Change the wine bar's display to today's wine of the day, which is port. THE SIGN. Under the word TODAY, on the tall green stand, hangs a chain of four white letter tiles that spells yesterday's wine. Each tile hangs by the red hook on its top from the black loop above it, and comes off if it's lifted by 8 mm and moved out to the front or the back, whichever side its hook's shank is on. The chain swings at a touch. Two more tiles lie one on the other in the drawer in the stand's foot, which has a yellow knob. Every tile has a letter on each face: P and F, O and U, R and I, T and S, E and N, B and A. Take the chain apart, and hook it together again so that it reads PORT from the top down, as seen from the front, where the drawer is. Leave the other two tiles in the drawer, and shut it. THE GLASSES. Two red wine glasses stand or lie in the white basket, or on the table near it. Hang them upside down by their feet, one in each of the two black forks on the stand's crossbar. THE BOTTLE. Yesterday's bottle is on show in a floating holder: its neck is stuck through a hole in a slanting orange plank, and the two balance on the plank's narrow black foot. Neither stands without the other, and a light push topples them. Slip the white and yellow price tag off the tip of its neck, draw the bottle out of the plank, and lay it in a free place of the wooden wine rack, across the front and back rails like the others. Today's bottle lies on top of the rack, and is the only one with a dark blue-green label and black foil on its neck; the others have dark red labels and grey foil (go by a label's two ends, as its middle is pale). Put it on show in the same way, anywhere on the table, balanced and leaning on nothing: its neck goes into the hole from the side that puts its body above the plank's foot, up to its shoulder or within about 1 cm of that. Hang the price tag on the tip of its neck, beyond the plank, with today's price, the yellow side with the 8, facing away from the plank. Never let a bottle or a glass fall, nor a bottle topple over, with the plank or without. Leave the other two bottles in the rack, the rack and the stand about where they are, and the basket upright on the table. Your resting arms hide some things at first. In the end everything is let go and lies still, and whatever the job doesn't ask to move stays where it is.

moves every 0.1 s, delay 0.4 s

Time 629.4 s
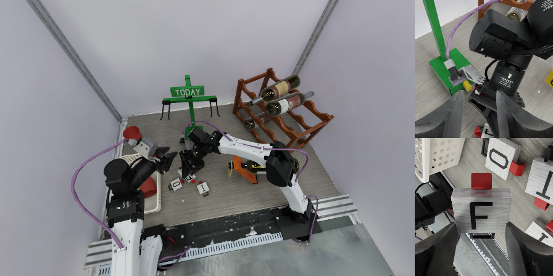C557 R476676313432566468550573547050 L470628320556509582583500444032

R504431512514490530490
R504437508513490527490
R508435508516490528490
R511434508517490529490
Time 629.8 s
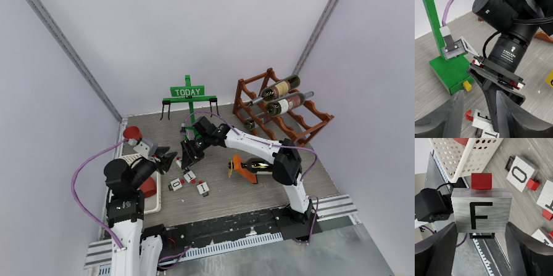C557 R475664319422554469534578552050 L470628320556509582583500444032

R510445504515490525490
R514442503518490526490
R516440503520490528490
R522438499522490529490
